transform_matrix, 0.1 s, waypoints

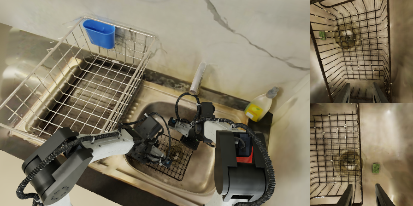R 324 -169 123, 18 34 -92, 91 -41 3, 34. L 254 -35 128, 11 -28 -95, -84 48 -23, 35. Camera 0 -60 948, 51 3 -86, 5 -100 0
right matrix: 0.373 0.910 0.184 0.324 0.844 -0.415 0.341 -0.169 0.386 0.028 -0.922 0.123; gripper: 0.034
left matrix: -0.525 -0.845 0.106 0.254 -0.831 0.481 -0.279 -0.035 0.185 -0.235 -0.954 0.128; gripper: 0.035

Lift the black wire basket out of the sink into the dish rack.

right matrix: 0.377 0.910 0.173 0.322 0.841 -0.415 0.347 -0.168 0.387 0.015 -0.922 0.124
left matrix: -0.520 -0.850 0.091 0.251 -0.832 0.479 -0.280 -0.034 0.195 -0.221 -0.956 0.126; gripper: 0.034
